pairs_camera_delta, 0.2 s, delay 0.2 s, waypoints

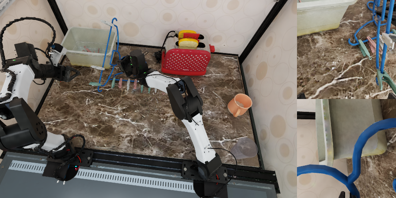R -164 -196 938, -73 -37 58, 27 62 74, 6. L -357 -129 809, 49 -14 86, 85 29 -43, 83. Camera 837, 3 -51 -86

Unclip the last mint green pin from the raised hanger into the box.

R: position x=+0 y=+0 z=-1 rotation rx=-0.5 ry=+0.0 rz=-0.3 grip=-6 | L: position x=+51 y=+56 z=-8 rotation rx=-2.0 ry=+4.5 rz=+1.2 grip=+1
